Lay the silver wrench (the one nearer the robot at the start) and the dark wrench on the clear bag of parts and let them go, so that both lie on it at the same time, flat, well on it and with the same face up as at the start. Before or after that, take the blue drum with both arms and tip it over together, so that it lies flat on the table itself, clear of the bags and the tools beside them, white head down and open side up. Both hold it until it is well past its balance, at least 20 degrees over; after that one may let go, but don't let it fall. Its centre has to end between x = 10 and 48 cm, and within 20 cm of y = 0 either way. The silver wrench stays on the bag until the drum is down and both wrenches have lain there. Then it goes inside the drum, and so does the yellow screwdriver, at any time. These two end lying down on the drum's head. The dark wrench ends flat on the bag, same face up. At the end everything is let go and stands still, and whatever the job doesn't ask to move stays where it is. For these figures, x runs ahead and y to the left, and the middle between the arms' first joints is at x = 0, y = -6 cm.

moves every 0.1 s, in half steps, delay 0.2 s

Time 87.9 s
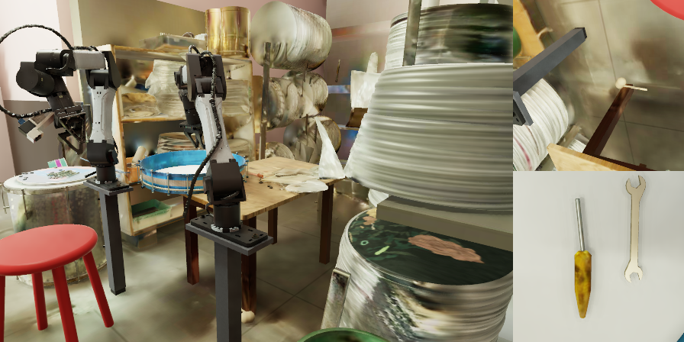C513 R449546540513596523584502445033 L382534466542588479450542576093

R507468501507500501500
R506466502507500501500
R506466502507500501500
R506466502507500501500
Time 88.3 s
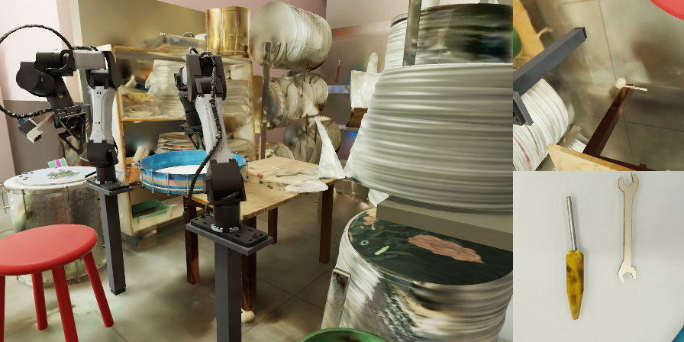C513 R449547539513597522584501445033 L382534466542588479450542576093

R506466502507500501500
R506466502507500501500
R504468501507500501500
R504472501507500501500
R504476498
R503482500
R503486500
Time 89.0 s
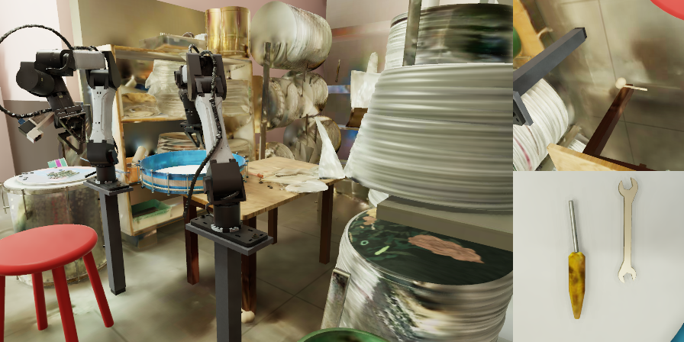C513 R449545540514596524584502445033 L382534466542588479450542576093

R503488500
R503488500
R503488500
R503488500
R503492500
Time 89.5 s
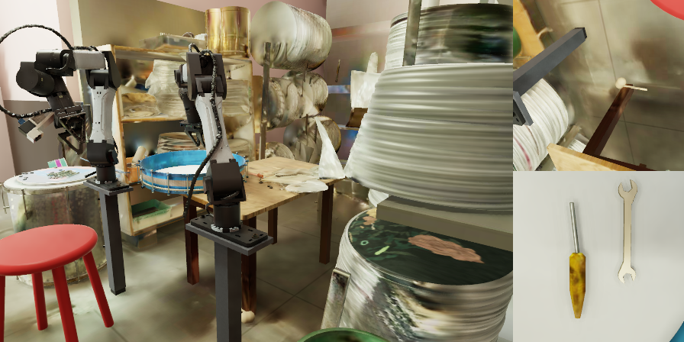C513 R449544540513596524584502445033 L382534466542588479450542576093

hold
hold
hold
hold
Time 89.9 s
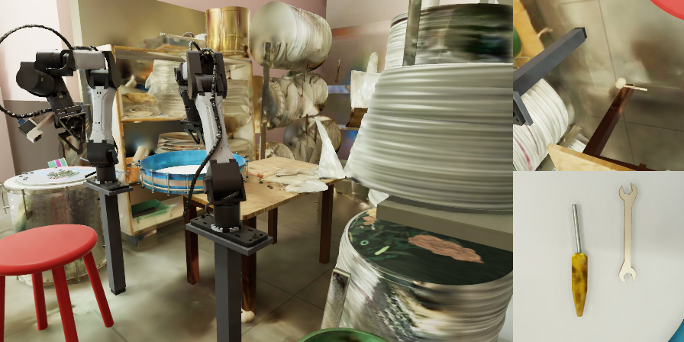C513 R449543540513596525584503445033 L382534466542588479450542576093

hold
hold
hold
hold
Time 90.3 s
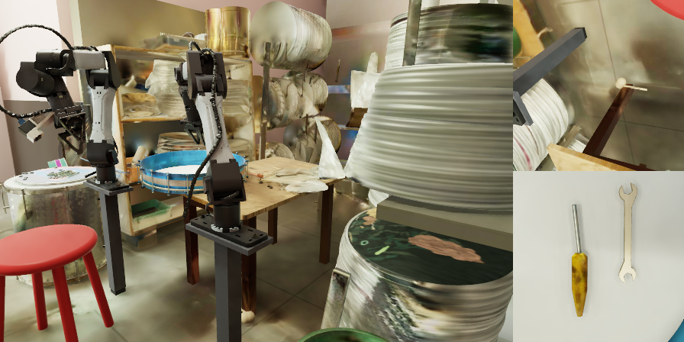C513 R449543540513596525584503445033 L382534466542588479450542576093

hold
hold
hold
hold
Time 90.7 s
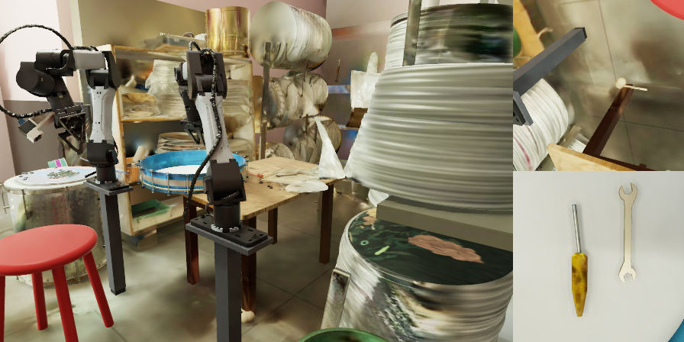C513 R449543540513596525584503445033 L382534466542588479450542576093

hold
hold
hold
hold
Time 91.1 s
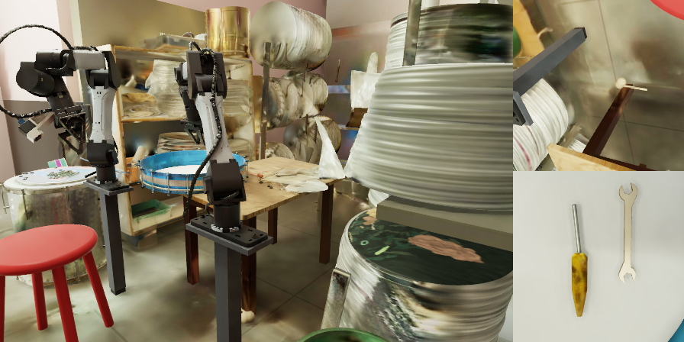C513 R449543540513596525584503445033 L382534466542588479450542576093

done
